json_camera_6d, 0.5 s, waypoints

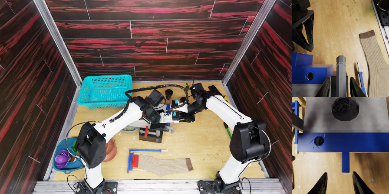R 186 115 863, -55 49 68, 15 -74 66, 40. L 105 157 789, 60 56 57, -16 79 -60, 34. Camera 882, -1 -63 -78
{"right": {"position": [0.186, 0.115, 0.863], "rotation": [-0.824, -0.459, -0.332, 0.147, -0.739, 0.658], "gripper": 0.040}, "left": {"position": [0.105, 0.157, 0.789], "rotation": [0.784, -0.270, -0.558, -0.156, 0.785, -0.599], "gripper": 0.034}}

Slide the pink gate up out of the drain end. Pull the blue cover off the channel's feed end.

{"right": {"position": [0.184, 0.104, 0.858], "rotation": [-0.819, -0.448, -0.358, 0.146, -0.767, 0.625], "gripper": 0.040}, "left": {"position": [0.037, 0.098, 0.759], "rotation": [0.843, -0.483, -0.237, 0.233, 0.725, -0.649], "gripper": 0.034}}
